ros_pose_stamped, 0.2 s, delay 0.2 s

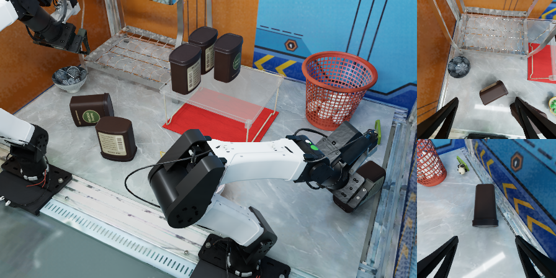R 230 -456 123, 62 -32 -72, -46 -89 0, 94. L 260 334 253, 58 5 -81, 8 -100 0, 94. Camera -437 -434 807, 66 32 -68, 44 -90 0
right_pose: {position: {x: 0.2304, y: -0.4561, z: 0.1230}, orientation: {x: 0.901, y: -0.220, z: 0.363, w: 0.087}}
right_gripper: {position: 0.0944}
left_pose: {position: {x: 0.2597, y: 0.3343, z: 0.2525}, orientation: {x: -0.951, y: -0.038, z: -0.308, w: 0.015}}
left_gripper: {position: 0.0944}

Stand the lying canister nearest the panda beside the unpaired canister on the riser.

right_pose: {position: {x: 0.2538, y: -0.4654, z: 0.1060}, orientation: {x: 0.895, y: -0.215, z: 0.379, w: 0.093}}
right_gripper: {position: 0.0950}
left_pose: {position: {x: 0.2593, y: 0.3342, z: 0.2521}, orientation: {x: -0.951, y: -0.039, z: -0.307, w: 0.014}}
left_gripper: {position: 0.0950}
